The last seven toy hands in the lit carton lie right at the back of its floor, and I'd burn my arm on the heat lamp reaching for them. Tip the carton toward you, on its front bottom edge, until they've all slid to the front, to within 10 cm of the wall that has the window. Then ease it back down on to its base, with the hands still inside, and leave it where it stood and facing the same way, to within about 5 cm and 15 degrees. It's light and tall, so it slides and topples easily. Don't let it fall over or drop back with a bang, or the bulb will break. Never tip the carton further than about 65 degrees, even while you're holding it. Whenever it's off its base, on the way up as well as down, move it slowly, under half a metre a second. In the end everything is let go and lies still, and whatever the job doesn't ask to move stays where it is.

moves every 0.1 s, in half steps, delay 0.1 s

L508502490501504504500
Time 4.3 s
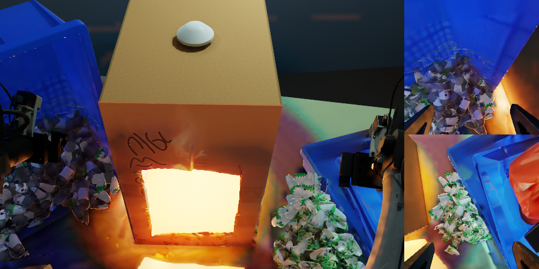C548 R583665369510589545598499480092 L408662401517554582598500480092

L517504477501508506500
L534496459505518513500
L552480443513528520500
L543474453515526519500
L543462455515528521500
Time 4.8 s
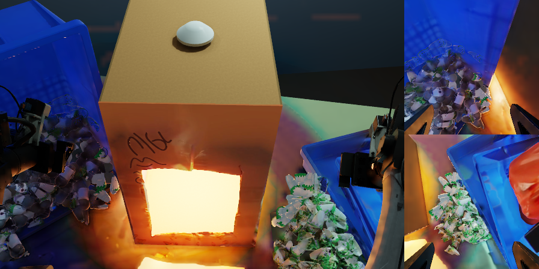C548 R583665369510589545598499480092 L415661394524553582595506469092

L548448452518532523500
L555418446524538525500
L553386445534538525500
L547374444538538522500
L541374445538536522500
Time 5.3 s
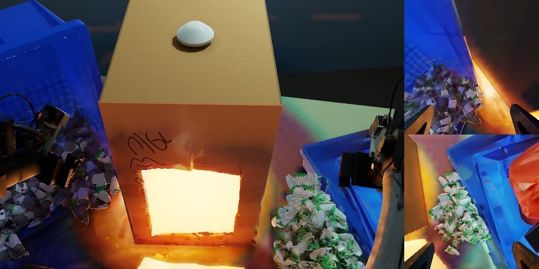C548 R583665369510589545598499480092 L426653385536551578584520449092

L537376448536536521500
L539380454533536519500
L538386460533534519500
L539388464533536519500
L540396470533534519500
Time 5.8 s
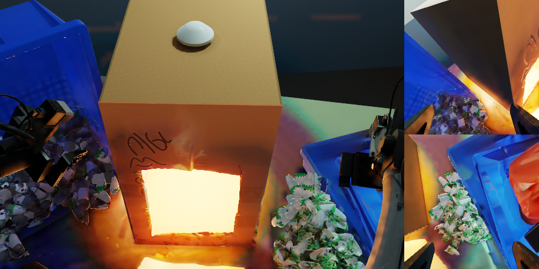C548 R583665369510589545598499480092 L437629372555540574560542432092

L544400476533534519500
L556420483532534521500
L562434494530532524500
L543458498523520517500
L546474506521518518500
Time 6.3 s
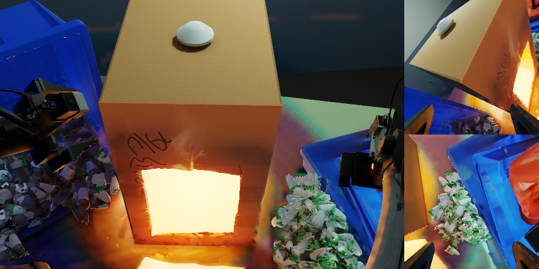C548 R583665369510589545598499480092 L448616369566537565538558428092

L548482503519518518500
L551482500519520518500
L546492504514516517500
L535494502513512513500
L525494500511510510500
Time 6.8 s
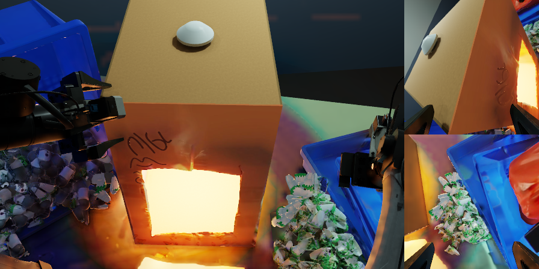C548 R583665369510589545598499480092 L462617372568545559518568428092

L516488498510508506500
L512484497509508502500
L513486495509508502500
L513488495509506502500
L513488495506506501500
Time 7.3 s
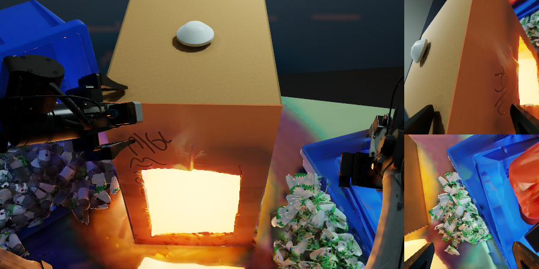C548 R583665369510589545598499480092 L465619373567547558512570430092

L514490499506506501500
L514490499504506501500
L512490497504506499500
L509490496
L507490494
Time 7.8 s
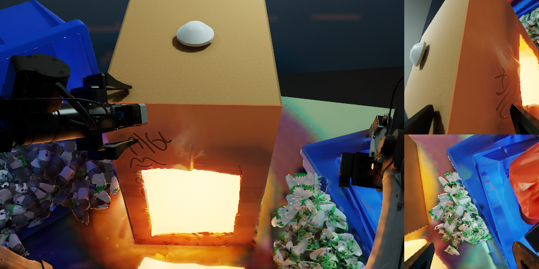C548 R583665369510589545598499480092 L466619374567547558509572431092

L507490494
L507490494
L505490495
L503490495
L501490496
L499490496
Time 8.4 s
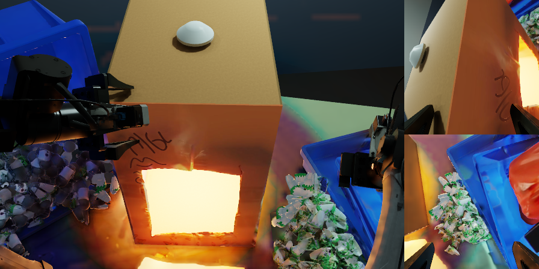C548 R583665369510589545598499480092 L467619373567547557508572431092

L500492498
L500496498
hold
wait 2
L502524500497500503500
L506548499493500506500
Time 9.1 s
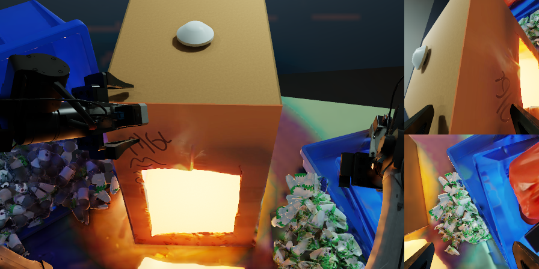C548 R583665369510589545598499480092 L467618373568545557509573432092

L511580493485504516500
L517596486476508522500
L519602485471508527500
L523612468466516530500
L523622448461524534500
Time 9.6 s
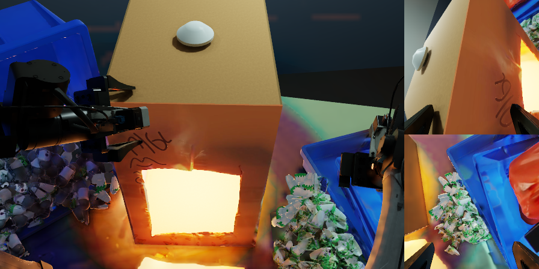C548 R583665369510589545598499480092 L468619373570543558510573433093

L516616427465532535500
L510612409467538536500
L505612396470544538500
L500614393472546539500
L496612394475546541500
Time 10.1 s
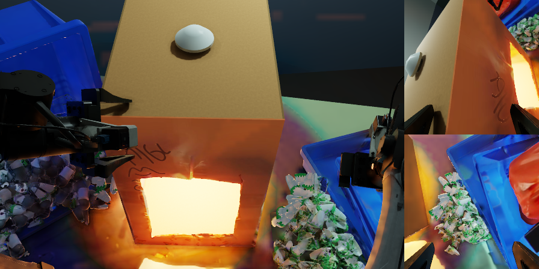C548 R583665369510589545598499480092 L466619363576543549500575434093

L495610397477546544500
L492610401481546543500
L490608406484546545500
L487606409486546544500
L486604411490546545500
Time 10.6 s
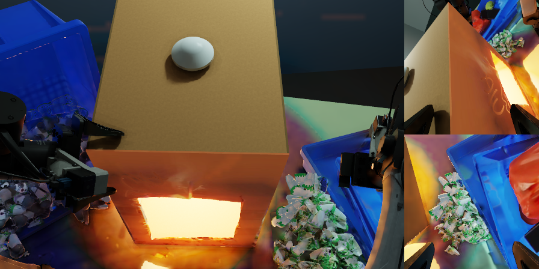C548 R583665369510589545598499480092 L463620346585545528480577439093

L484604415492544545500
L483602420496544544500
L484602424498542544500
L483598426500540545500
L484598432502538545500
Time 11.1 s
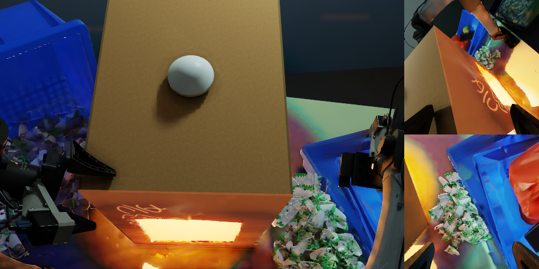C548 R583665369510589545598499480092 L459624330587549503458577452093

L486596438504536544500
L488592447506530542500
L489590453507526539500
L492586465509520537500
L494582475509514537500
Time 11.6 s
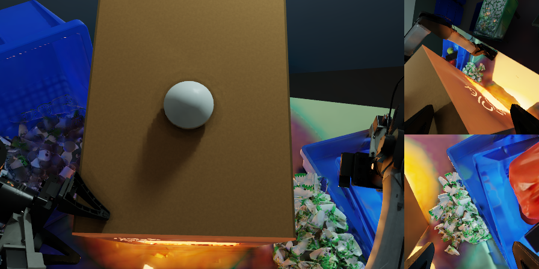C548 R583665369510589545598499480092 L457628317581555482442575468093

L497576486510506535500
L499574494510500533500
L500572502510496533500
L502570510509492531500
L503568512509490531500
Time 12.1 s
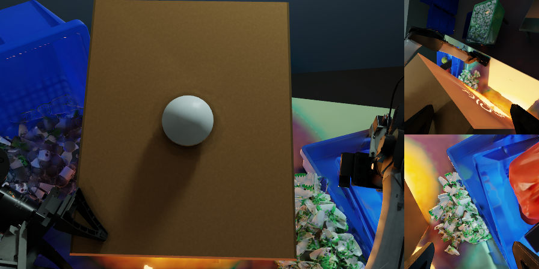C548 R583665369510589545598499480092 L456631312578558474437573475093

L503568512509490531500
L505564519509486529500
L506562525507482529500
L509556539504474526500
L513550555503462524500
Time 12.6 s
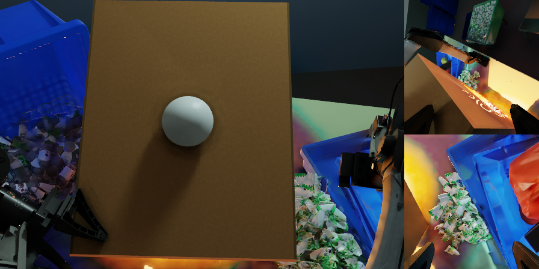C548 R583665369510589545598499480092 L456630312577558474437573474093

L517548574501452522500
L522546585501444522500
L523550591497438523500
L525556589496440526500
L527560590492440528500
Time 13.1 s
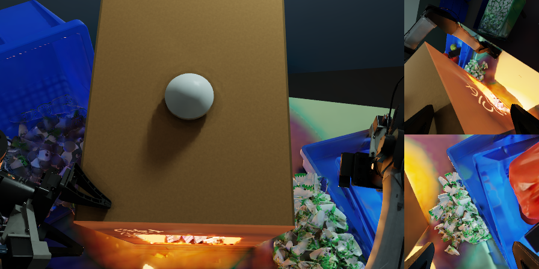C548 R583665369510589545598499480092 L458626324586551492451576458093

L529564588488442529500
L531572587485444532500
L532578585481446533500
L534584585479448536500
L536590584476450536500
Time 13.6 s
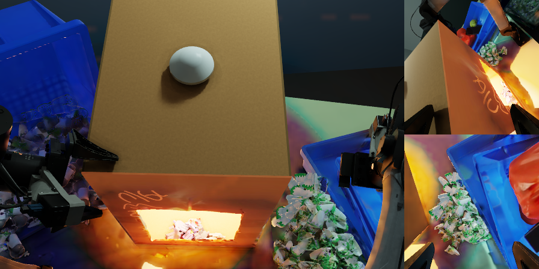C548 R583665369510589545598499480092 L461622339588546516470577444093

L538596584472452537500
L542602583467456536500
L543606578465460535500
L543608572463466533500
L541612560463474533500
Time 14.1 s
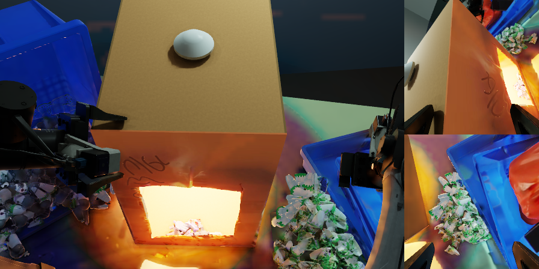C548 R583665369510589545598499480092 L465619358579543543495575435093

L540614550460480532500
L537616537460486532500
L537618526460492532500
L530612522464492529500
L526606523467492528500
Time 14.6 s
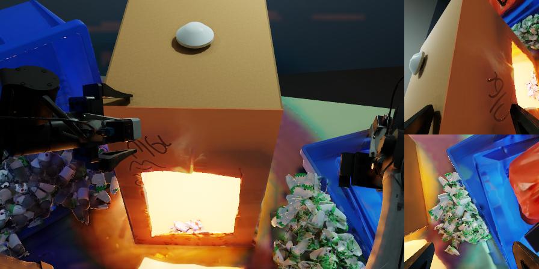C548 R583665369510589545598499480092 L467619369572543554506574433093

L516580523476490522500
L503552524485488514500
L500518518490490509500
L494478512496492501500
L494482512496492501500
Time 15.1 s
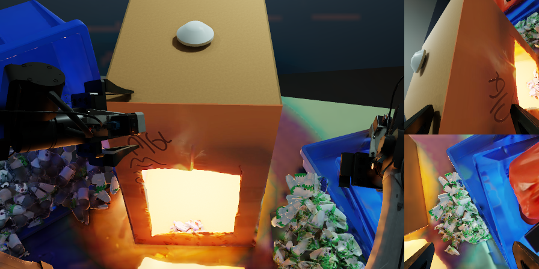C548 R583665369510589545598499480092 L467619371570546555506573432093

L494490512498492499500
L489500507498492500500
L489502507498492500500
L490504509498492500500
L488504509498492500500
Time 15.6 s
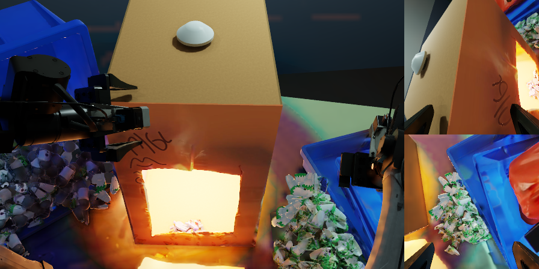C548 R583665369510589545598499480092 L469618372570545555507573432093

L489504507498494500500
L493502506
L495502503
L497500503
hold
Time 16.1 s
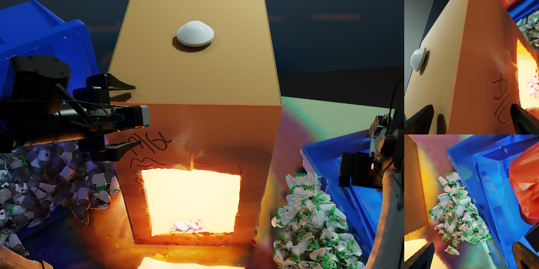C548 R583665369510589545598499480092 L468618372569546556508572431093

hold
hold
hold
L499476488506504490500
L499452478512508481500
L493422463518512469500
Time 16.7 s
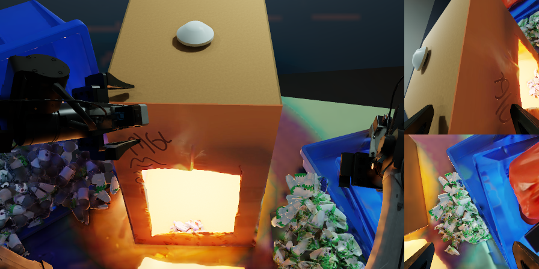C548 R583665369510589545598499480092 L467616372570544557510573432093

L490408449520516463500
L489418451517516467500
L489434460515514474500
L498466476507510486500
L507484486503508495500
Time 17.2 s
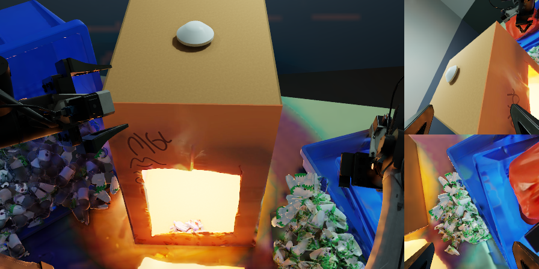C548 R583665369510589545598499480092 L464600365581519556523577440093

L512496491502506500500
L512496491
L513498493
L513498493
L511498495
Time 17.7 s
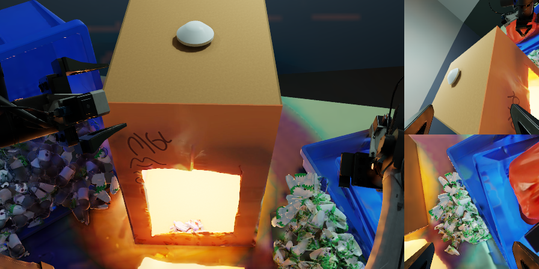C548 R583665369510589545598499480092 L464599364582517554523577440093

L508498498
hold
hold
hold
hold
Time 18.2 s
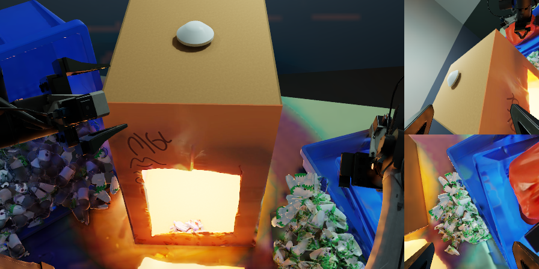C548 R583665369510589545598499480092 L464598363583517554523577441093

hold
hold
hold
hold
hold
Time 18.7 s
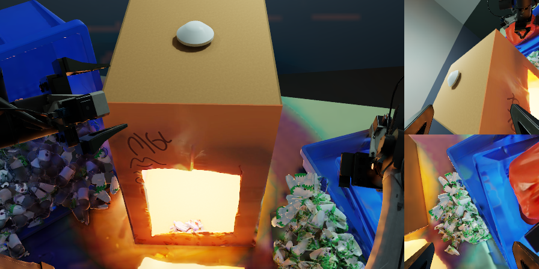C548 R583665369510589545598499480092 L464598363583517554523577441093

hold
hold
hold
hold
hold
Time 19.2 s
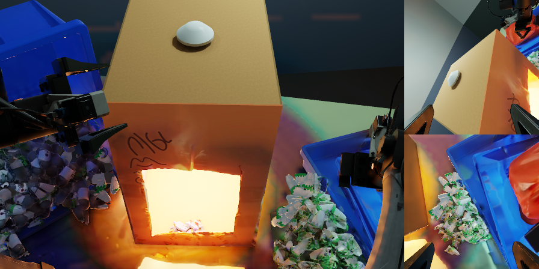C548 R583665369510589545598499480092 L464598363583516554523577441093

done
